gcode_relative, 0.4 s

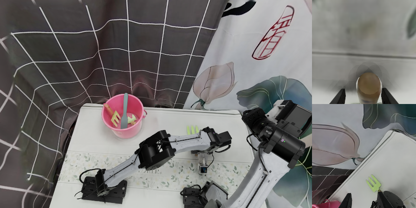R 255 -319 348, 74 -2 -67, -49 -69 -53, 34. L 229 -200 17, 23 3 -97, -11 99 0, 48. Camera -86 5 913, 53 3 -85, 10 -99 2

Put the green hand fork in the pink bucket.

T1 G91 G1 X0.0 Y0.0 Z0.0 A0.0 B0.0 C0.0 S34.8
T2 G91 G1 X0.7 Y-0.1 Z0.5 A0.0 B0.0 C0.0 S49.6
